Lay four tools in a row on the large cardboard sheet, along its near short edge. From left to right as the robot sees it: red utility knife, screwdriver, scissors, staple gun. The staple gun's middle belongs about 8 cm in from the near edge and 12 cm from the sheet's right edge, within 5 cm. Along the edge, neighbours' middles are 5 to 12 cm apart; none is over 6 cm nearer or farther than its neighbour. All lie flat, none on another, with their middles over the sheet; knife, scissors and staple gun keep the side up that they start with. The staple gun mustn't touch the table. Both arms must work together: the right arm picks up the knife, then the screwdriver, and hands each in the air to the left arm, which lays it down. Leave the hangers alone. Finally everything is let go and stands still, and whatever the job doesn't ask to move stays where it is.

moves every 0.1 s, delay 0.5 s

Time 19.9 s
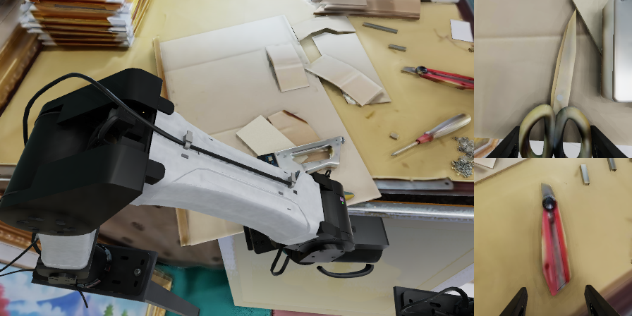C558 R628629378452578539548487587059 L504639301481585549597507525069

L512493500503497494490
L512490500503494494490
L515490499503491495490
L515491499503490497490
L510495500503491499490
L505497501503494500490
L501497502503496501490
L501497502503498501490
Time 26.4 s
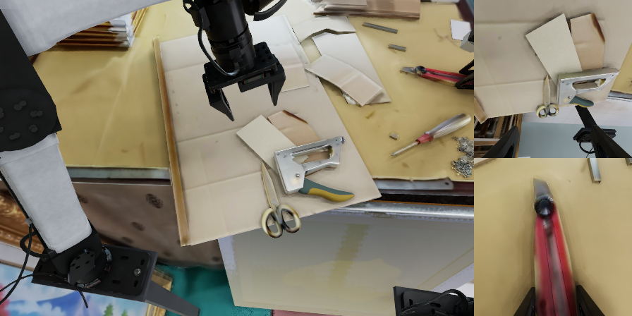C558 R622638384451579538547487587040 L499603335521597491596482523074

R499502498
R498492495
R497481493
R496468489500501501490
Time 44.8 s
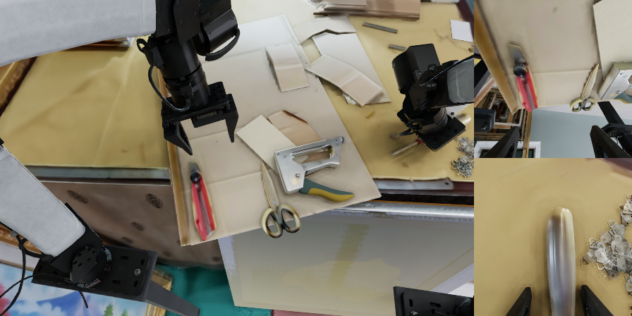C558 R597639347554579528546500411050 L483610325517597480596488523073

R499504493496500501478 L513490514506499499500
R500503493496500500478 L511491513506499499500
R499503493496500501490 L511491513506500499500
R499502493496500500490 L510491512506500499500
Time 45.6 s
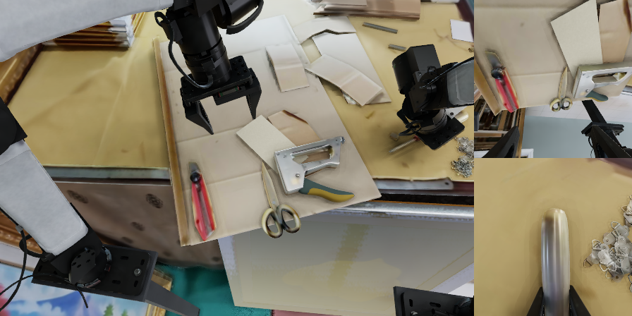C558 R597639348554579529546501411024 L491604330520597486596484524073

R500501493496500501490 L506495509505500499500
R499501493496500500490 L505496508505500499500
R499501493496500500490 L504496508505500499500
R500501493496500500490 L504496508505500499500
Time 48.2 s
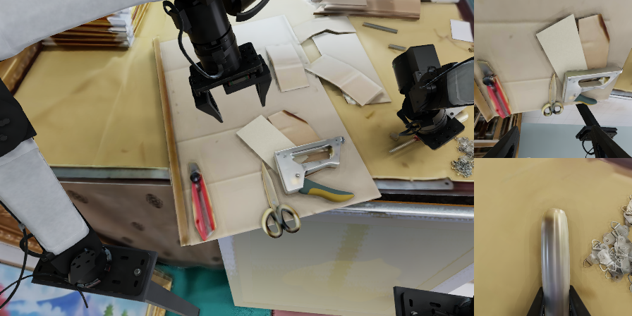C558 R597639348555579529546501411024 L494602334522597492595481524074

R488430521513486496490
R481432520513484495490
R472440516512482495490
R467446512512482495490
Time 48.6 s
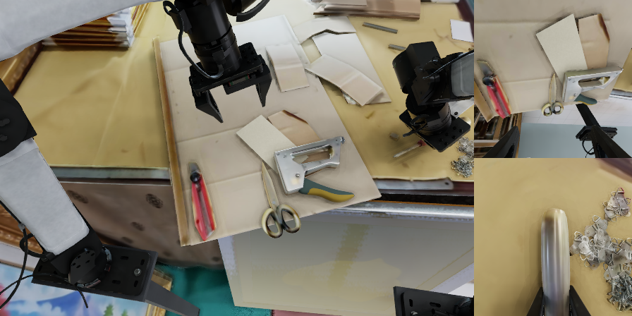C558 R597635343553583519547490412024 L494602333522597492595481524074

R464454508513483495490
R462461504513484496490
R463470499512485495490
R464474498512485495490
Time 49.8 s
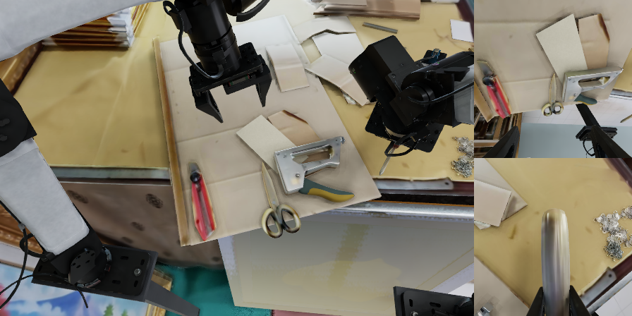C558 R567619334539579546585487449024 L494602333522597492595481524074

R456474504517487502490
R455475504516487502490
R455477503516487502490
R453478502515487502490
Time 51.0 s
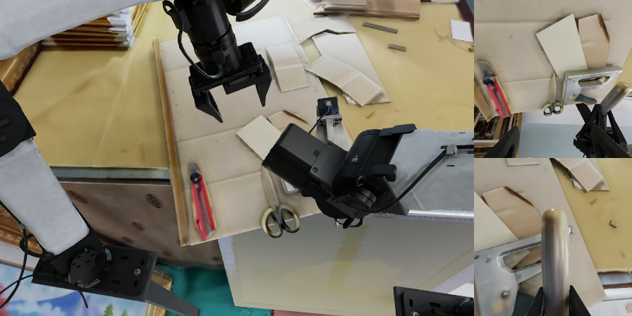C558 R531622319517573566598479499024 L494602333522597492595481524074

R453462510513490509490
R456456512512493509490
R457450513511495509490
R457441516510497509490
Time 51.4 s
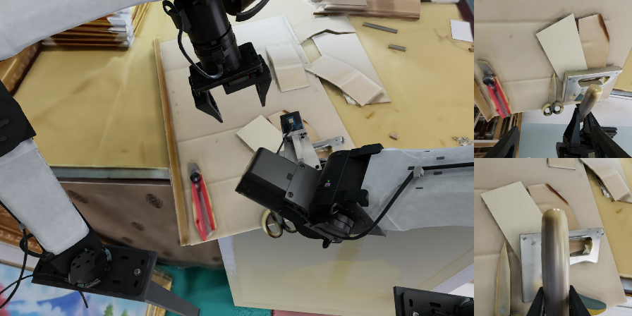C558 R518622316507572570596476516024 L494602333522597492595481524074

R463438517510498509490
R477451514509500508490
R486465510508501506490
R491474508507501506490
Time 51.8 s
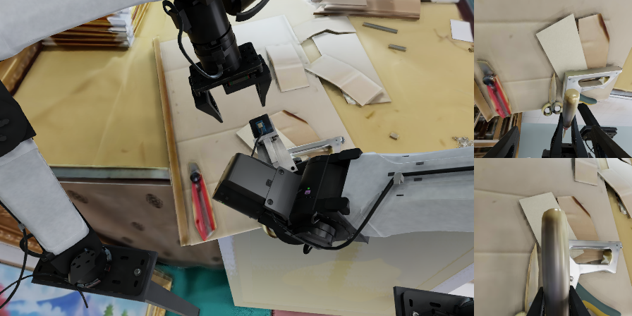C558 R508618316500570571593475525024 L494602333522597492595481524074

R489474509507501507490
R487473510508501508490
R486472509508501509490
R487474509508502509490
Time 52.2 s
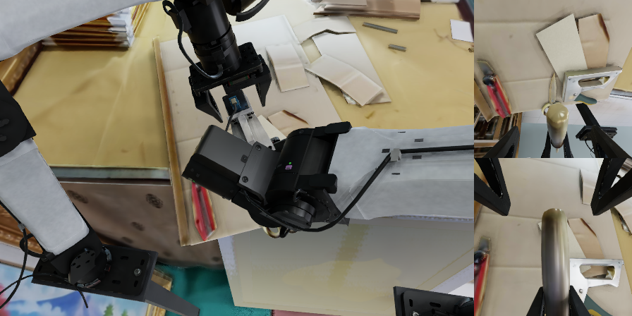C558 R501609318496568573593476528024 L494602333522597492595481524074

R490477508507502508490
R494484505505501506490
R497490502503501504490
R499493500
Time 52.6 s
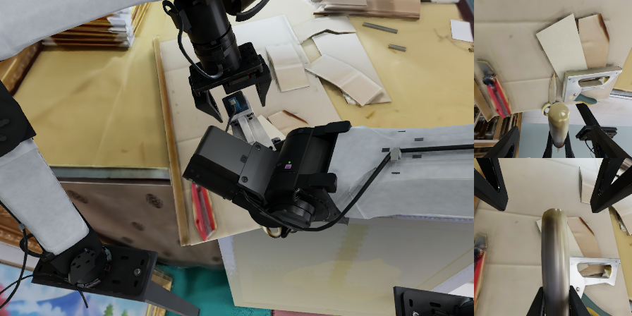C558 R501608318496568573593475528024 L494602333522597492595481524074

R500495499
R500497499
hold
hold
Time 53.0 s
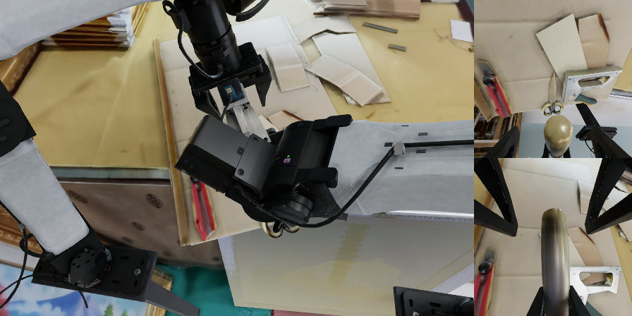C558 R499604320494564577594479525023 L494602333522597492595481524074

hold
hold
hold
L500500501500500500460
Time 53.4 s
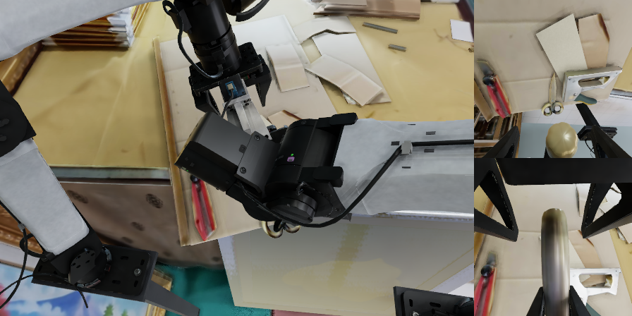C558 R499602321493563578595480525023 L494602333522597492595481524074

L500500501500500500460
L500500500500500500460
L500500500500500500466
R502501501 L498500501500500501474
R502501501 L498500501500500501474
R502501501 L498500501500500501474
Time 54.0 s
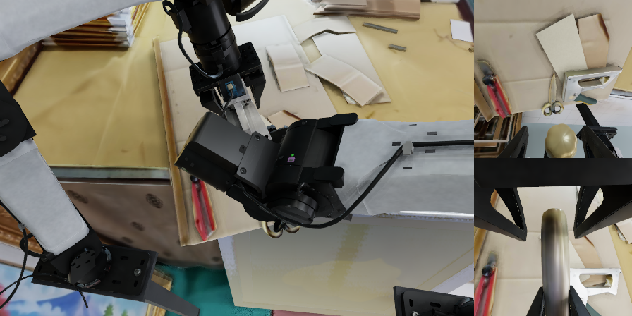C558 R499602320493563578595480525023 L494602333522597492595481524034

hold
hold
hold
hold
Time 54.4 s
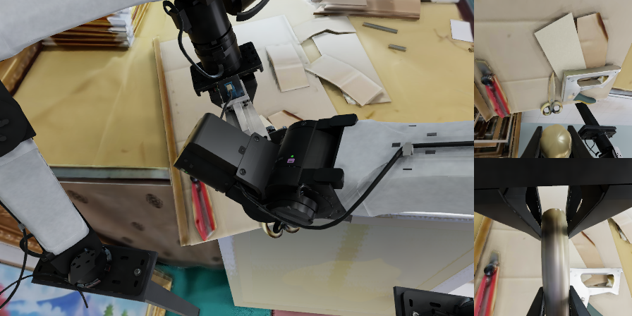C558 R498602320492563577595480525023 L495602333523597492595480524026

R501501500500500499534
R501501499499500499534
R501501499499500499528
L504499502
L506499503
L506499503
L505500502
R500495492 L504500502
R502488484 L503500502
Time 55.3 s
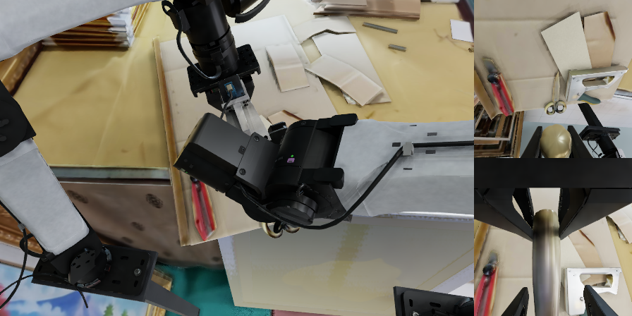C558 R499602320493563577595479525056 L493602333520598491596483524026

R512483479498500501500 L502501501
R521478475497500502500
R534481481495501503500 L497511500497501501490
R542489486492501502500 L492521500494501503490
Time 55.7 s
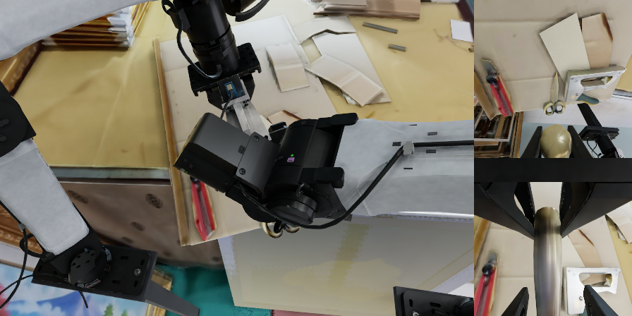C558 R499602320494563577595479525056 L494602333521598492595482524026

R547502489489500500500 L487533499491501505490
R547510492487500499500 L482545498489501507490
R547514495486499499500 L480549498488501507490
R544514495486498499500 L481548497488502506490
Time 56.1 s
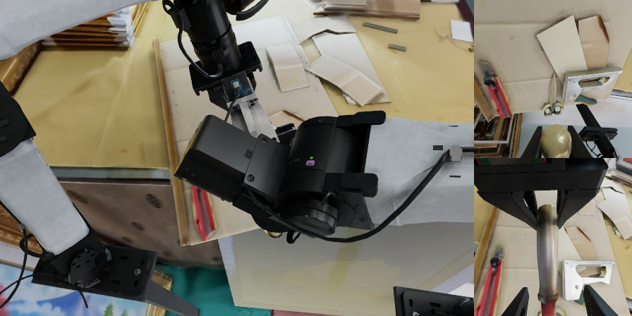C558 R502594314490564577595484525056 L494601334522597493595481523026

R543514495486496499500 L483546498488502505490
R540513494487495499500 L485545497489502505490
R526515493489494498500 L489533496491502504490
R520515492490493498500 L490530495492502504490
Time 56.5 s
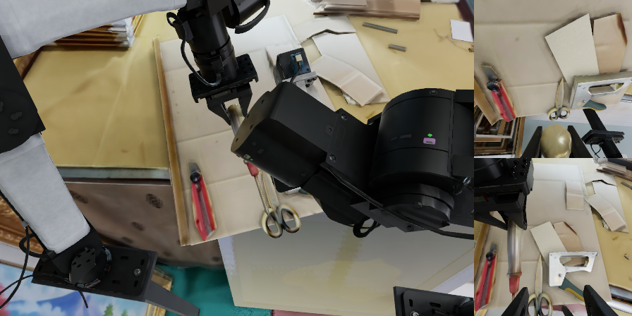C558 R517590313489568572597492523056 L490612334516597485596488524026

R516516492490493498500 L491527495492501503490
R517516493490494498500 L489528494491501504490
R513513494492495498500 L489524492492500504490
R505513493494494498500 L490520492493500503490
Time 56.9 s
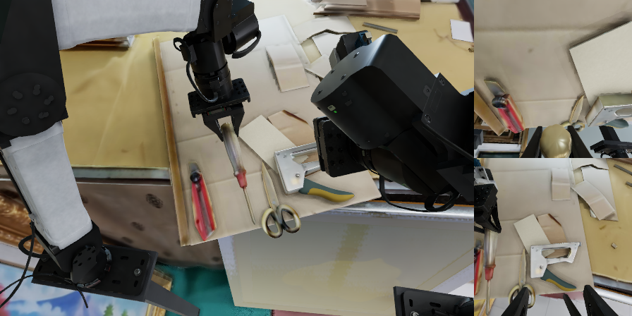C558 R531588314488574567598497520056 L486624335511596475597495524026

R499514493495494497500 L491517491494500503490
R499514494496495497500 L491517492494500502490
R499513495496496497500 L490518491494500503490
R499513496496496498500 L490515491494499503490
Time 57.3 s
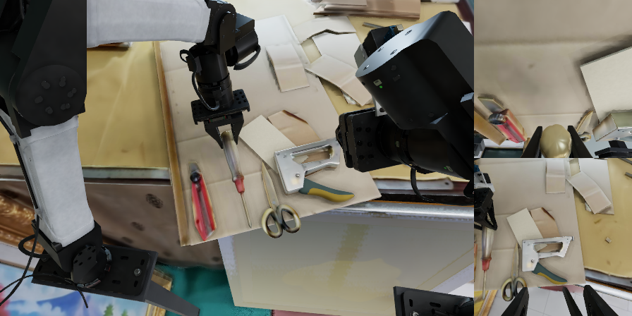C558 R537589314487577562598500521056 L486631335509595471597498523026

R499510497497497498500 L491514492495499503490
R499507498 L491514492495499503490
R499503500 L490515491495499503490
L490514490495499503490
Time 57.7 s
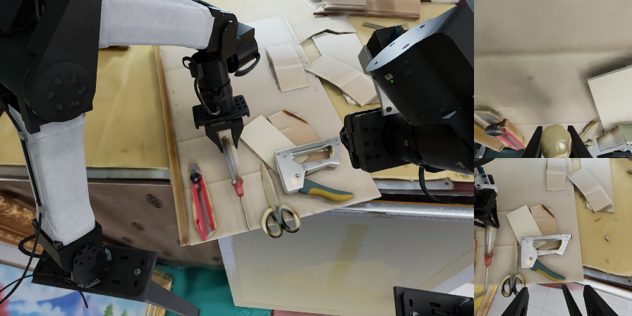C558 R537590313486578560597499524056 L485634335509595470598498522026

L490511490495499503490
L491508491495499503490
L491507491495499503490
L491507491495499503490
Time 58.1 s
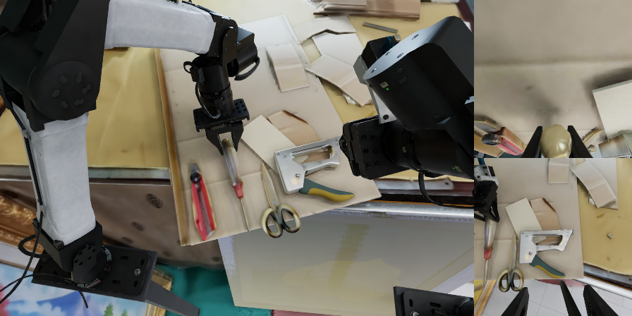C558 R537592312486580558596498526056 L485637336509595471598498522026

L490507491495499503490
L492506492495500503490
L494503494496500502490
L497500495
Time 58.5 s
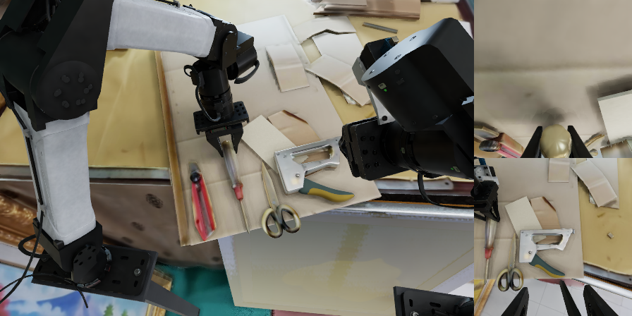C558 R537593312486581557596498527056 L485638335509595471598498522026

L497499496
L498499496
L498500497
hold
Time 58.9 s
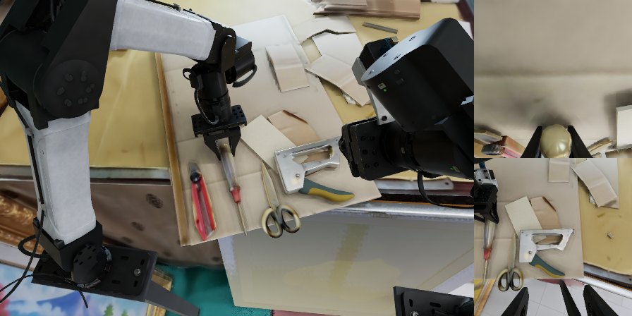C558 R537593312486581558596498527056 L484639334508594468597500523026

hold
hold
hold
L501500500500500500522
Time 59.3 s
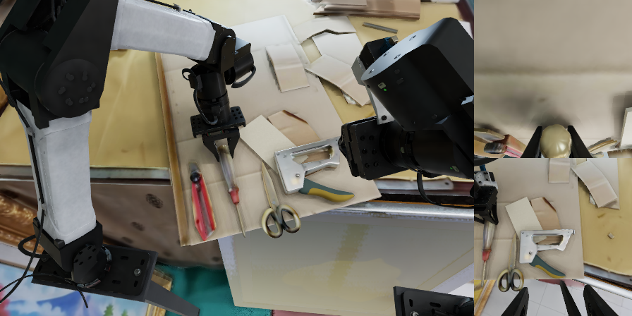C558 R537592312486580558596498527056 L483639333507594466597501523026

L501500500500500500522
L501500500500500500520
hold
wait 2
L501489501
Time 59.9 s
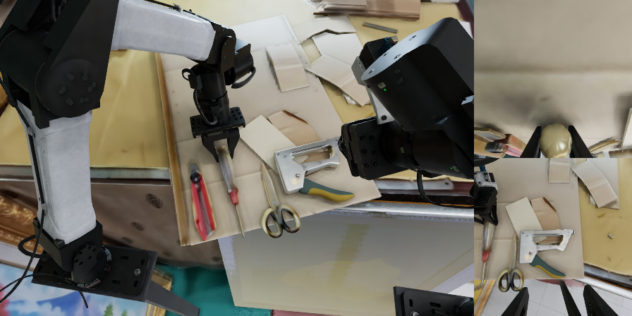C558 R537592312486580558596498527056 L483639333506594466597502523047

L501478501
L501465502505500500500
L502453504509500500500
L501447504514500501500
L501444505517499502500
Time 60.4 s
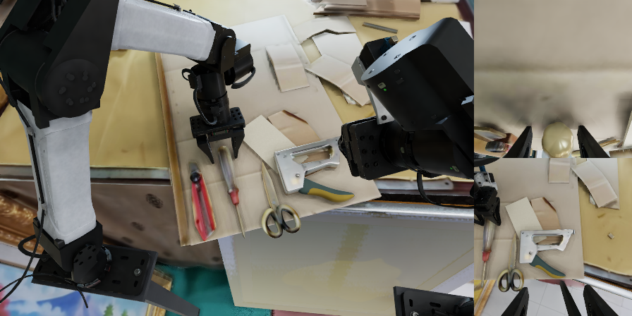C558 R537592312486580558596498527056 L483639333506594465597502523047

L500459505514499502500
L498475505509498502500
L497487505506498502500
L498491505505498501500
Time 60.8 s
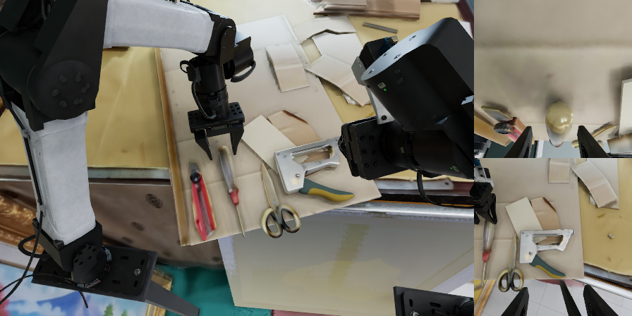C558 R537592312486580558596498527056 L483631332505594468598502522047

L499491506505499500500
L499491506505499500500
L500491506504499499500
L501491505504499499500
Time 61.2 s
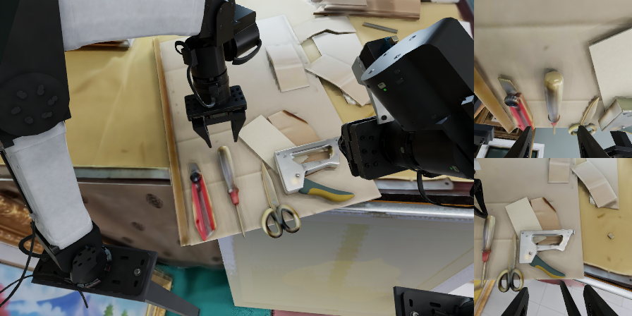C558 R537592312486580558596498527056 L483623332504597475598502522047

L502493504503500498500
L501496501
hold
hold
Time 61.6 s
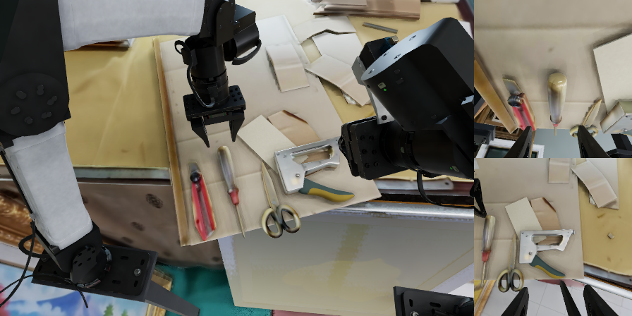C558 R537592312486580558596498527056 L483623333502597477597503523047

hold
hold
hold
hold
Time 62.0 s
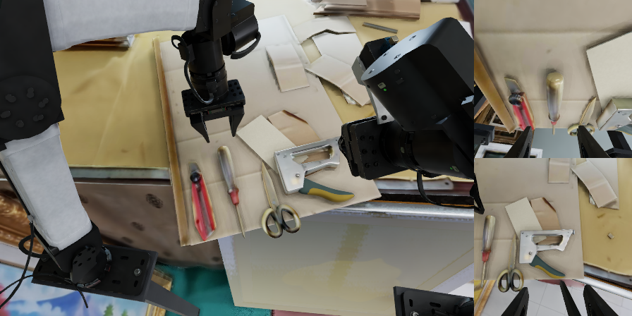C558 R537592312486580558596498527056 L483620334504598480597501523047

hold
hold
hold
hold
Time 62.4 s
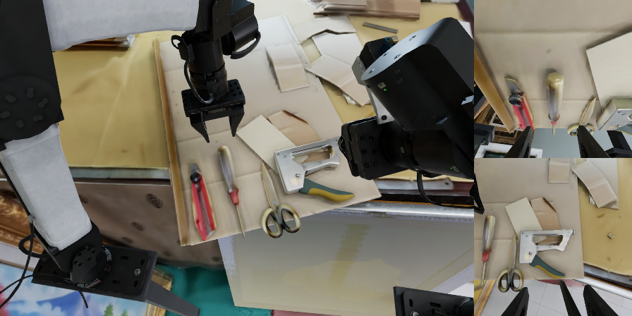C558 R537592312486580558596498527056 L483620334504598480597501523047

hold
hold
hold
hold
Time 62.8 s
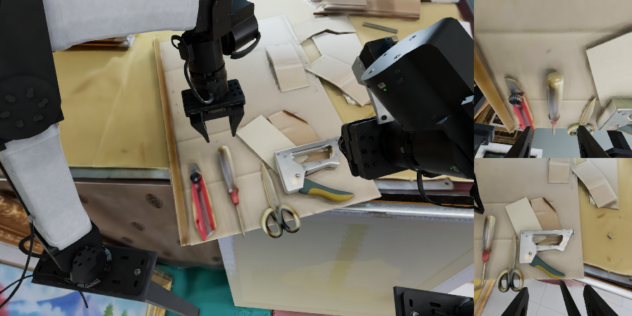C558 R537592312486580558596498527056 L483620334504598480597501523047

hold
hold
hold
hold
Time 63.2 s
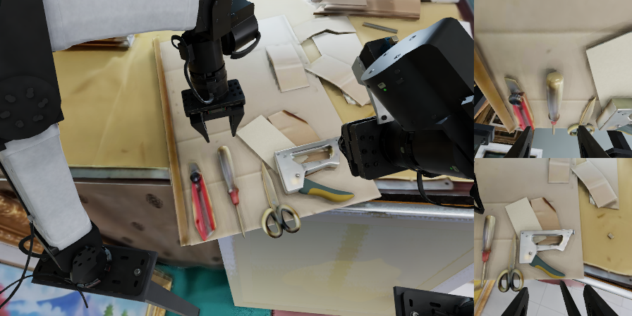C558 R537592312486580558596498527056 L483620334504598480597501523047

done
